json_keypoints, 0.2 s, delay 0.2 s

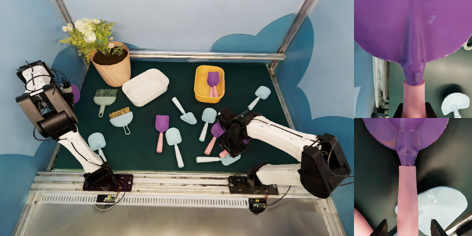R 139 -208 45, -2 0 -100, -77 -63 1, 48. L 284 517 113, -2 0 -100, 14 -99 0, 22. Camera -189 27 820, 54 -1 -84, 2 -100 2
{"right": {"points": [141.4, -208.3, 164.9, 165.8, -186.9, 44.4, 112.9, -230.1, 45.4]}, "left": {"points": [286.1, 517.7, 233.3, 287.2, 496.7, 113.3, 281.3, 538.1, 113.3]}}

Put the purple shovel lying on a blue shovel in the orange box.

{"right": {"points": [143.2, -207.8, 148.7, 168.6, -185.6, 28.4, 114.9, -229.6, 29.0]}, "left": {"points": [286.0, 517.7, 233.1, 286.2, 502.9, 113.2, 282.1, 531.9, 113.1]}}
